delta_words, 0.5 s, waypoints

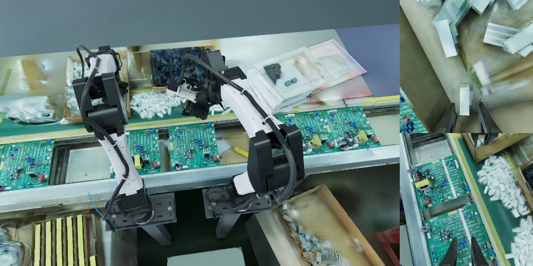R -44 684 468, -62 78 14, 22 1 97, 14. L -307 809 576, -11 99 2, 19 1 98, 26. Camera 1106, 0 87 49, 100 -1 0

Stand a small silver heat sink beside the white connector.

R right 0 close 1 L right 1 down 2 tipaway 0 close 20
